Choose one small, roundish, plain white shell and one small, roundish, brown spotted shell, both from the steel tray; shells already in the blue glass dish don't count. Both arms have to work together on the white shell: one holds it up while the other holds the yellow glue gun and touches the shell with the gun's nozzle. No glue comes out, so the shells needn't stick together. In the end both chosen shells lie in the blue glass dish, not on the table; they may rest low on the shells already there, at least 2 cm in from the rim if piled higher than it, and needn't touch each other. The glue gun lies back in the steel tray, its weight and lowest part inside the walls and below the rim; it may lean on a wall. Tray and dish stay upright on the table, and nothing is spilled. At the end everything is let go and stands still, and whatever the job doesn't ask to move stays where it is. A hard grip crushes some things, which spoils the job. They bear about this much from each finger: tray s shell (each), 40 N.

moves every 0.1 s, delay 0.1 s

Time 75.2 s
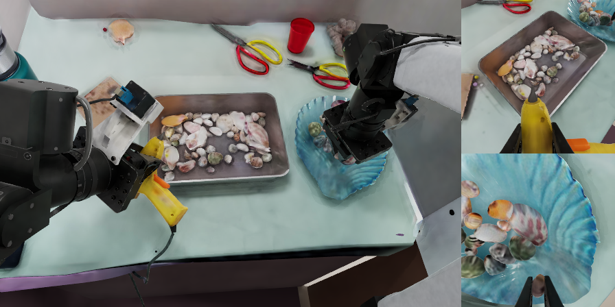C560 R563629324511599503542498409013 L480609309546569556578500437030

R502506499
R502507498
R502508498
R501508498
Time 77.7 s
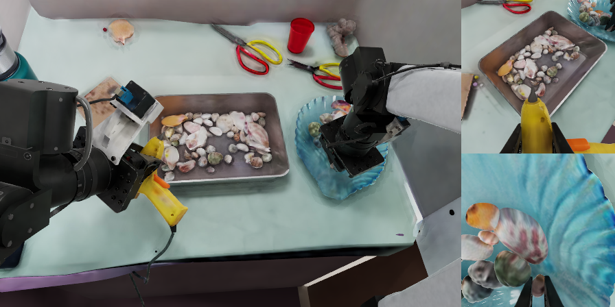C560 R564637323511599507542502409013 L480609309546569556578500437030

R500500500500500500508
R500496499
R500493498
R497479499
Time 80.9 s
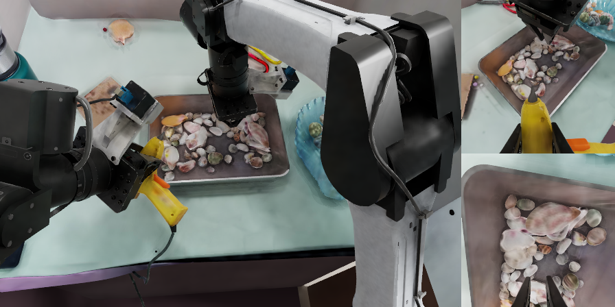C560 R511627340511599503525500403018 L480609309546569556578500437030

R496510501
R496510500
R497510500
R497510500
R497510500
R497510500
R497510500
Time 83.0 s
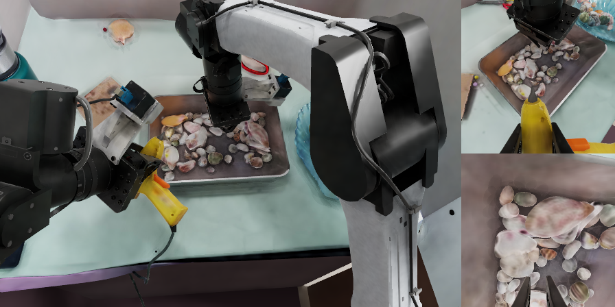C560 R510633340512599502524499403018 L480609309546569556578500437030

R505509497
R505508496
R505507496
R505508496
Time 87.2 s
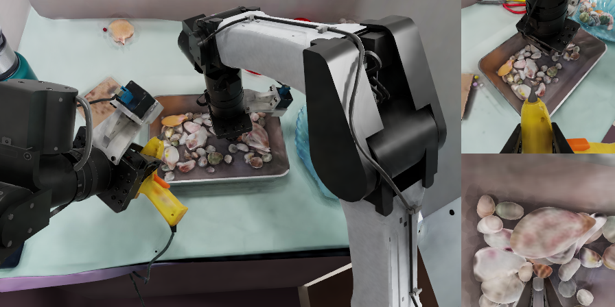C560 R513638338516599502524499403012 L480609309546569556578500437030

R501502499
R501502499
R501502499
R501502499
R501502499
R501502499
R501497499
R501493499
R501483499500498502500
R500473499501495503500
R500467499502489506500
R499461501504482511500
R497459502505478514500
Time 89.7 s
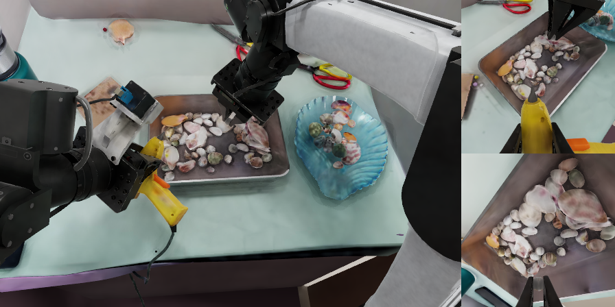C560 R509617334472596505580526446012 L480609309546569556578500437030

R475465493510472520500
R475464492510472521500
R476463492509472521500
R477462491509472521500
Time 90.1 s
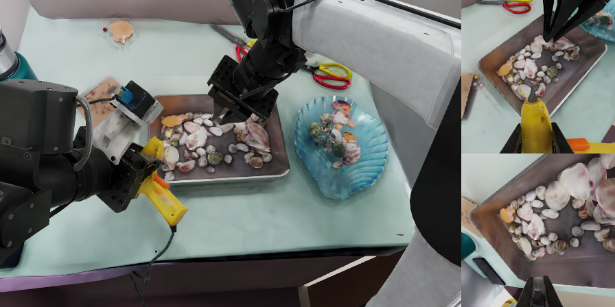C560 R503614331458591499586539468012 L480609309546569556578500437030

R476460492510472521500
R475459492510472522500
R475461492510472522500
R476463491509472522500
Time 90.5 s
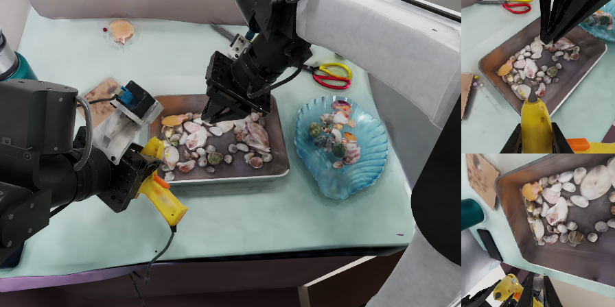C560 R498607328447584492585553491012 L480609309546569556578500437030

R476467490507472521500
R477471490506472521500
R478473489506473521500
R479475488505474521500
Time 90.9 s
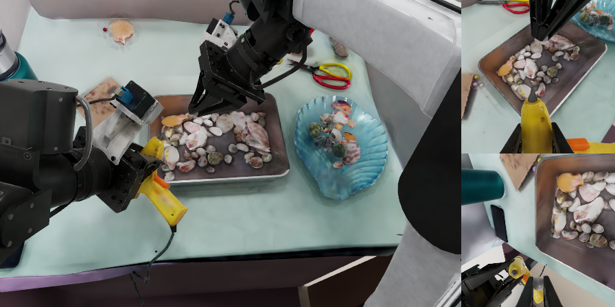C560 R494602326439577481576563514012 L480609309546569556578500437030

R479476487505476520500
R480478488505479518500
R481481489504482517500
R482483490504485516500
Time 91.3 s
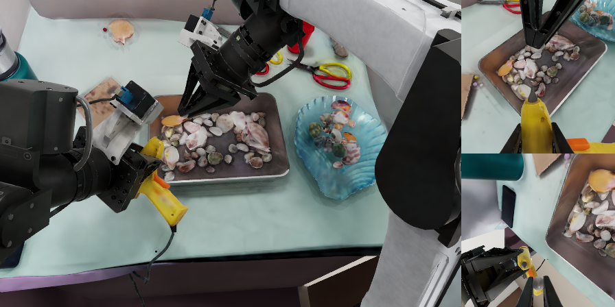C560 R490600323436571471565570530012 L480609309546569556578500437030

R483485493503486515500
R485486494503488514500
R485486496503490513500
R486486495502491513500
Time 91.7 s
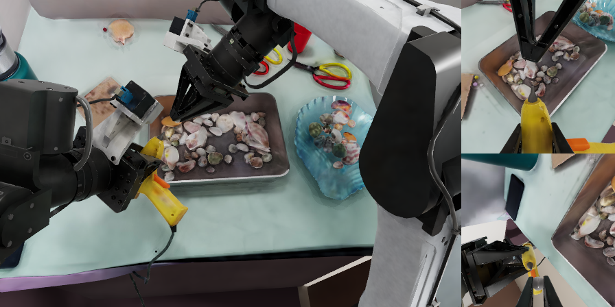C560 R488601321436568465557573537012 L480609309546569556578500437030

R487484497502493512500
R489484498501495511500
R491484499501497510500
R491484499501498509500
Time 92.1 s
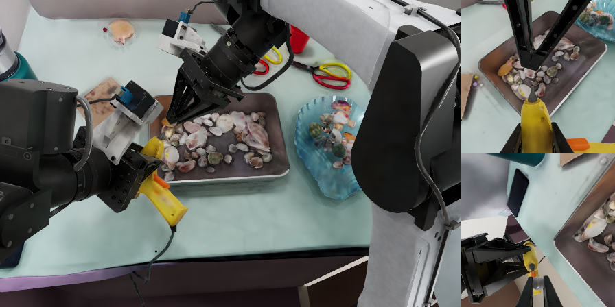C560 R487601320436567462554574541012 L480609309546569556578500437030

R491484500501499509500
R491484500500499509500
R491484500500499509500
R491484500500499509500
R491484500501499509500
R491485500501499509500
R492486500501499508500
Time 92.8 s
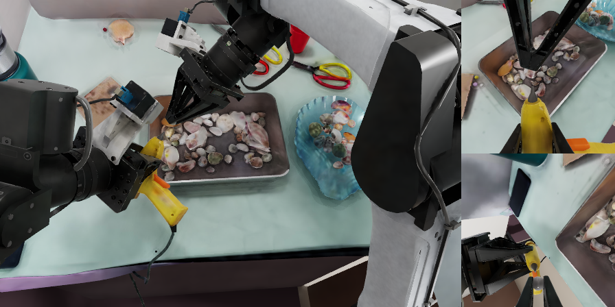C560 R487600320435566462552575541012 L480609309546569556578500437030

R493487500501499507500
R493487501501499507500
R493488501501499507500
R493488501501499507500
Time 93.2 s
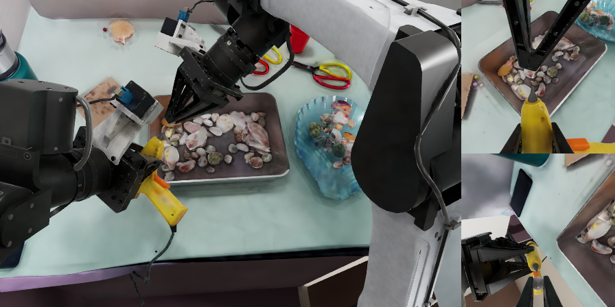C560 R486600320435566462552575541012 L480609309546569556578500437030

R493488500500499506500
R494489500500499506500
R494489500500499506500
R494490500500499506500
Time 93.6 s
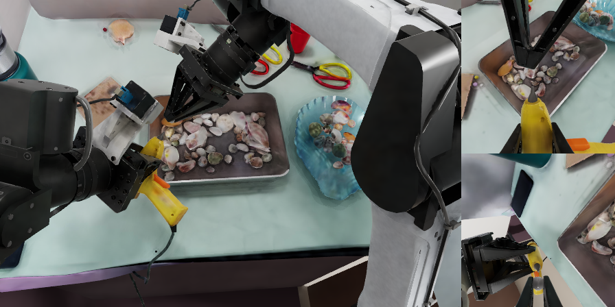C560 R486599321435565462551575541012 L480609309546569556578500437030

R494490500500499506500
R494490500500500506500
R494491500500500506500
R494491500500500506500
R494491500500500506500
R494491500500500506500
R494491500500500506500
R494492500500500505500
R496493500501499504500
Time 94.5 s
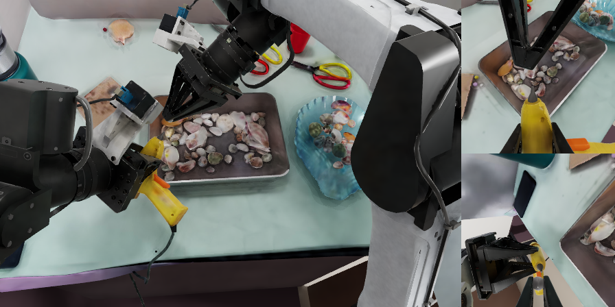C560 R485598320433563462549577541012 L480609309546569556578500437030

R498495500
R498496501
R499496501
R499497501
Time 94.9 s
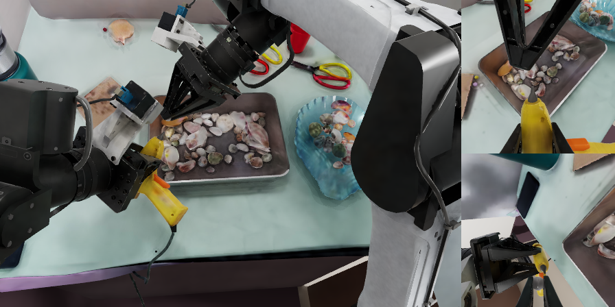C560 R485598320432562461548578541012 L480609309546569556578500437030

R499497501
R499497501
R499497501
R499497501
R499497501
R499497500
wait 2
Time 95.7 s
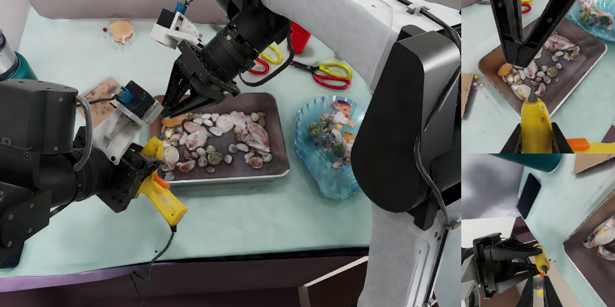C560 R485597321431562462547578542012 L480609309546569556578500437030

hold
R501501499 L500498502501500500490
R502501499500500498500 L501496505503500500490
R502502499 L501496505
R503502499 L501493507504500499490
R503503499500500497500 L501492508505500499490
R503503499500500497500 L501493507505500499490
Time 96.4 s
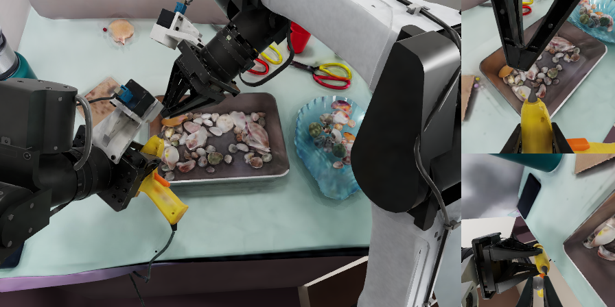C560 R485597321431562462547578542012 L480608310546568557578500437030

R503503499500500497500 L502492508505500499490
R503503500 L502491509506500499490
R503503500 L501492508505500499490
R503503500 L501492508505500499490
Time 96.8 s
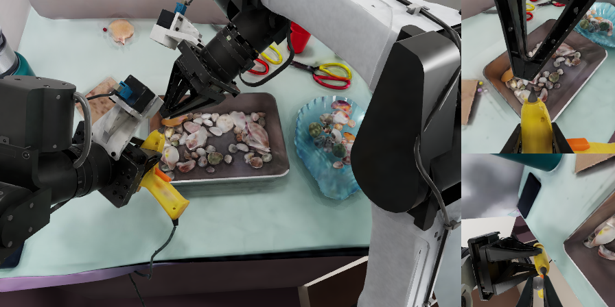C560 R485597320432562462547578542012 L480607312547565559578502437030

R503503500 L501492508505500499490
R503503500 L501491508505500499490
R503503500 L502490509506500499490
R503504500 L502490509506500499490
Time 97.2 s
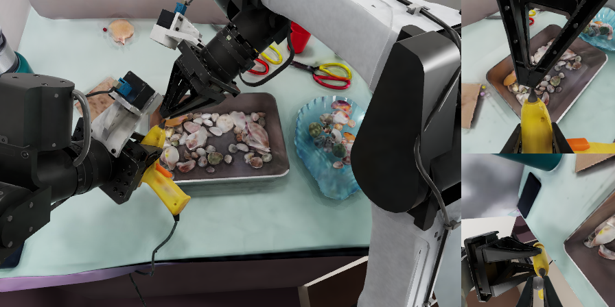C560 R485597320432562462547578542012 L481606313547564561578503437030

R503503500 L502489509507500499490
R503503500 L501491508505500499490
R503503500 L501491508505500499490
R502503500 L501491508505500499490
R503503500 L501491508505500499490
R503503500 L501491508505500499490
R503503500 L501491508505500499490
R503503500 L501491507505500499490
R503504500 L502491507505500499490
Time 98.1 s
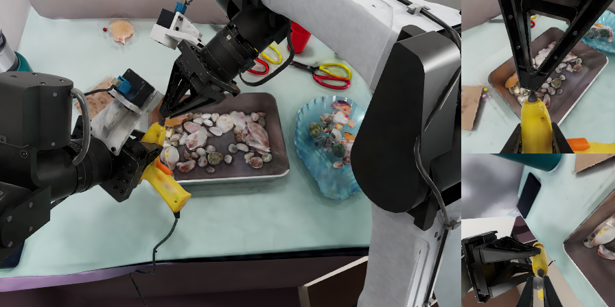C560 R485597321432562462547578542012 L481605313547563562578504437030

R503504499 L502492506505500499490
R503504499 L502492506504500499490
R500500500500500500500 L500500500500500500490
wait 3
R505496503 L499501499
R510492505 L498502499
R524491509501502496500 L498503498
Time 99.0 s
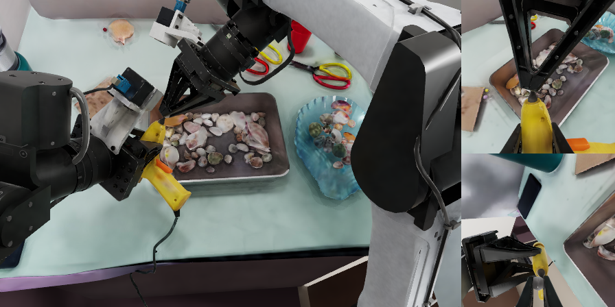C560 R485595321432562462546577544012 L480604314547561564578505437030

R536495511501504493500 L498506495
R546506510502508487500 L499511494494499501490
R549512507504509484500 L499515494491498501490
R539510501505507486500 L498516494490498502490
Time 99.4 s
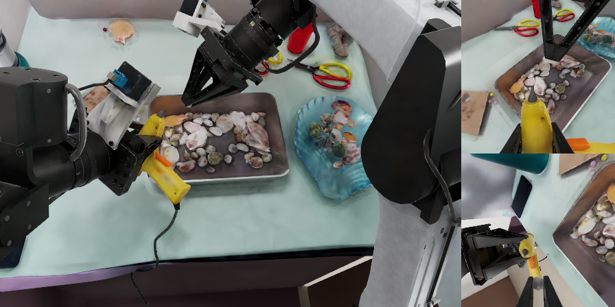C560 R497597325435568467556573540012 L480603315547560565578506438030

R539507501508507485500 L502517500485494503490
R540507504510509485500 L506516506481490503490
R536507505508509486500 L505515506481489503490
R540509508509510485500 L507517503479488504490
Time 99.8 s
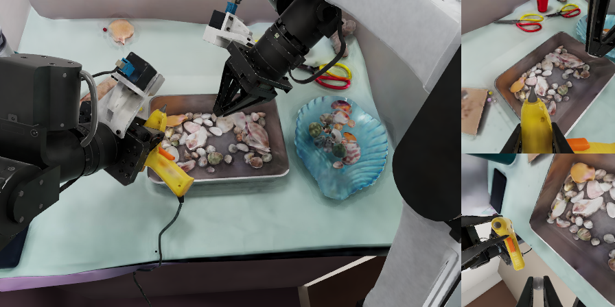C560 R507600324444578474568562540012 L482604320544565562581501442030

R542512510509511484500 L505520502476487505490
R538511507508510486500 L504520500478488505490
R540509508509510485500 L503521500477487505490
R543510509510511483500 L502523497475486506490
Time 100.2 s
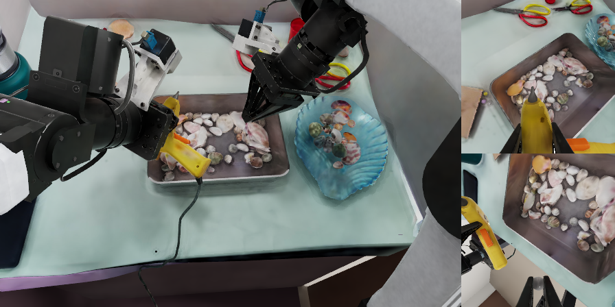C560 R518604325453587482578550538012 L485605325537573557586495450030

R537508508509510485500 L502521496477487506490
R540509508509511484500 L502522495476487506490
R543511509510511484500 L500524493474486507490
R539509508508510486500 L500523492476488507490
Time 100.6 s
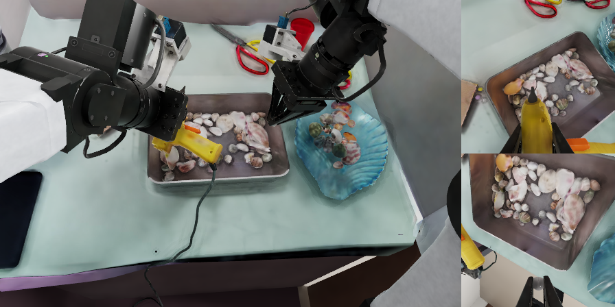C560 R529608326466593491587535534012 L489607331531582549591489460030

R541511509509511484500 L500527491475487507490
R542514511511512482500 L500532488472486508490
R534512507509510485500 L499529487475488507490
R533516509509510487500 L498532484475489508490
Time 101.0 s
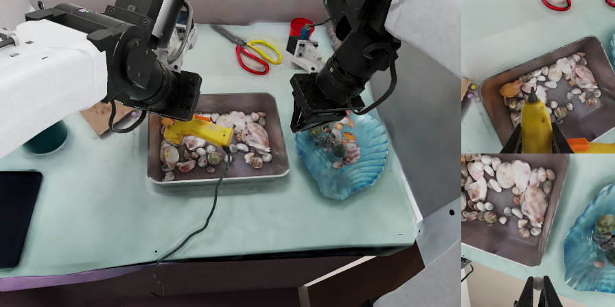C560 R540613326480598497594520528012 L492611337525588539595485472030

R533520512509509489500 L496534479475489508490
R535524510509509489500 L497533482475489508490
R527516510508507492500 L496529479479492507490
R521512512509506493500 L495527476480493507490
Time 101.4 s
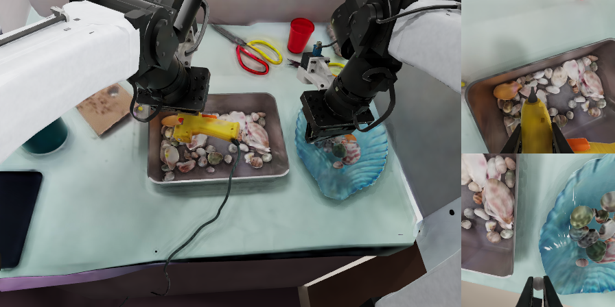C560 R548621327489599501597511523012 L493618339521593529597484482030

R518510512509505494500 L494523475481493507490
R516512509507505494500 L496521479482494507490
R515511507506505495500 L496522478482495507490
R514508508506505495500 L495521476483495507490
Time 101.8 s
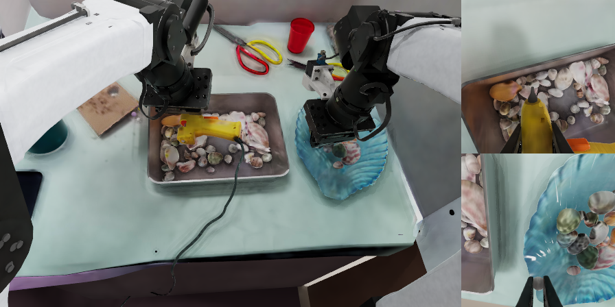C560 R551625328492600505597507522012 L493621340519595524598483488030

R513508506505504496500 L495519474483496507490
R512507506505504496500 L495517474484496507490
R512508505504504496500 L495517475485497507490
R512508504504504496500 L495517475485497507490
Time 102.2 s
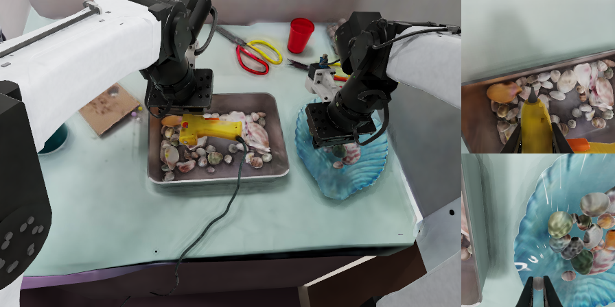C560 R552627329494600507598504521012 L494623340518596521598484492030

R512508504504504496500 L495518475485497507490
R510506503503504497500 L495516475486498506490
R509503503503504498500 L494514474486498506490
R507502503502503498500 L494512474487499506490
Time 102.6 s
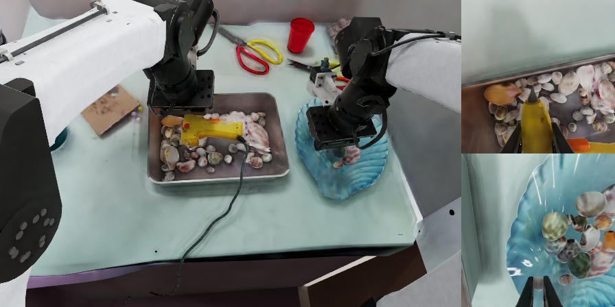C560 R554629329496600508598502520012 L494624341517597519599484494030

R507502502502503498500 L494512474487499506490
R506502501502503498500 L494512474487499506490
R506502501502503498500 L494512474487499506490
R506502501502503498500 L494512475488499506490
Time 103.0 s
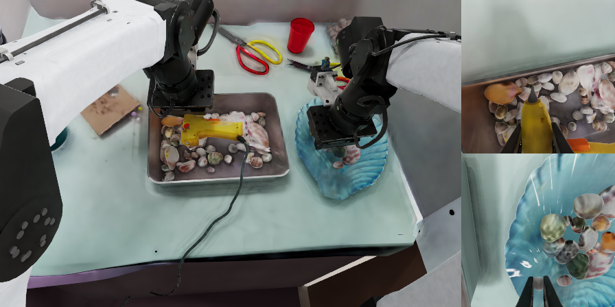C560 R554629329496600509598502520012 L494624340517597518599484494030

R507502501501503498500 L494512475488499506490
R507502501501503498500 L494512475488499506490
R505501501501503498500 L494512475488499506490
R505501501501503499500 L494512475488500506490
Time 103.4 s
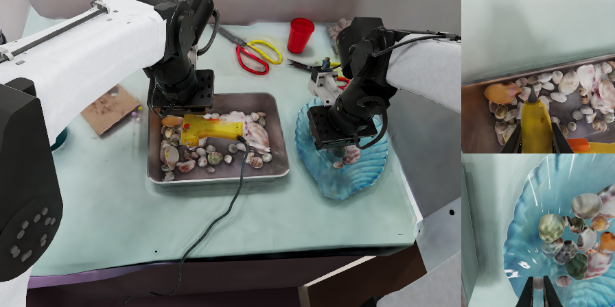C560 R554629329497600509598501520012 L494624340517597518599484494030

R504501501501503499500 L494512475488500506490
R504501501501503499500 L494511476489500506490
R504501501501503499500 L494510478489500505490
R504501501 L494509478490499505490
